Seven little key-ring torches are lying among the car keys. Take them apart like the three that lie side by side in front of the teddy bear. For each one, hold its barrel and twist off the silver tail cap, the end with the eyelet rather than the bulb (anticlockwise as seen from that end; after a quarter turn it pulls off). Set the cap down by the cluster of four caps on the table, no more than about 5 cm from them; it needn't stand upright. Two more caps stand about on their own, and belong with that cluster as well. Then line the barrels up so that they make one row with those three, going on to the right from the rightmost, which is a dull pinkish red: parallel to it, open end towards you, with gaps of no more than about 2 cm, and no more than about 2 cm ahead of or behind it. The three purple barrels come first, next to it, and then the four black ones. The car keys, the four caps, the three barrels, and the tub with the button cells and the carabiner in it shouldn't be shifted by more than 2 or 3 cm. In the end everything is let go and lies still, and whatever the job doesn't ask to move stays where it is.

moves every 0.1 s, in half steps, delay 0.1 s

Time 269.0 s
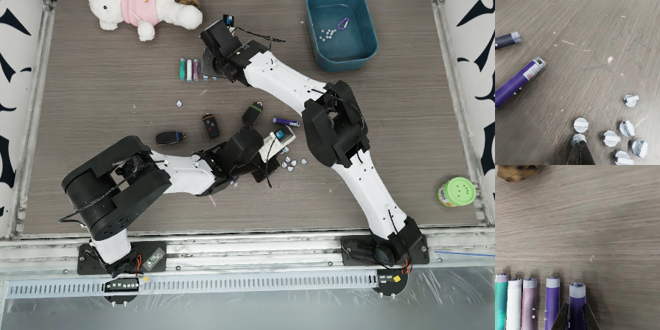C573 R480711388469581550594533504012 L523713326568562539550500413002

R499512497 L494514494
R499512497 L493514493
R500512496 L494512494
R500508496 L494512494
R500508496 L493512496
R503508495 L493512496
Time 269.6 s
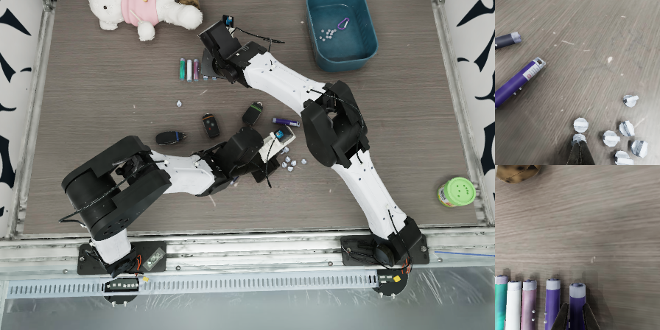C573 R480711388469580551594534504012 L523713326568562539550500413002

R503508495 L493512496
R503508495 L493512496
R503508495 L493512496
R503508495 L493512496
R503508495 L494512494
R503508495 L494512494
R504508493 L493512496
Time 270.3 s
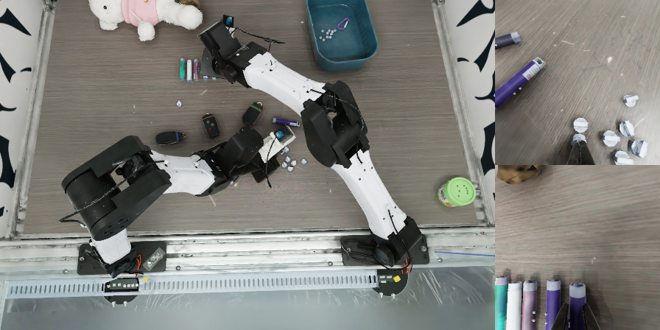C573 R480711388469580551594534504012 L523713326568562539550500413002

R503500495498500499514 L494502498499500502519
R503494495498500499509 L497490498500500500519
R499458497503500502506 L500470500503500495513
R498418503509500508500 L508444505509500489500
R495386504513500513500 L509422508512500484500
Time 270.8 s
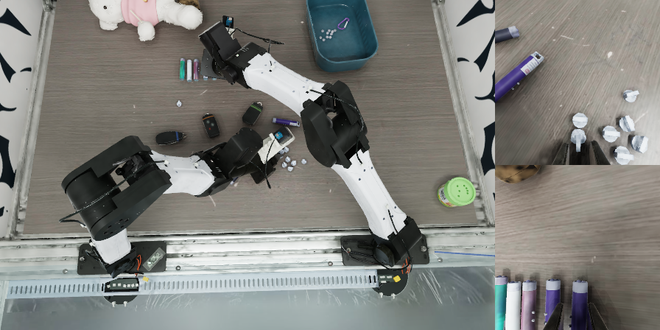C573 R480712388469580551594534504020 L523713325567563538550499413019

R494356506518500516500 L512400510516500479500
R493352507520500517500 L514404511515498481500
R493364507518500516500 L511420509512500484500
R495392504512494508500 L507446507509500489500
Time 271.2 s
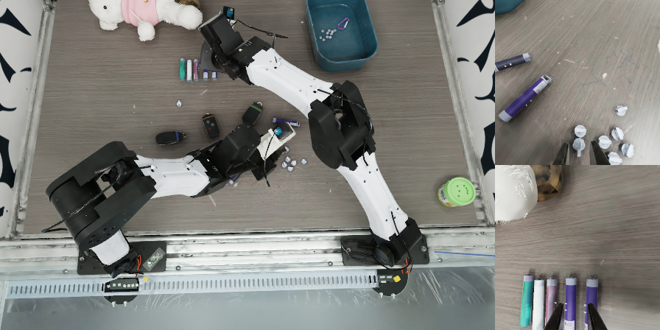C573 R480701388466576555592538505020 L524705326571557541550500413019

R499412502508488498500 L506458506508498491500
R524420477508458477500 L507460504507500493500
R550428456508430458500 L506460506507500493500
R592454419505410448500 L502450508503494495500
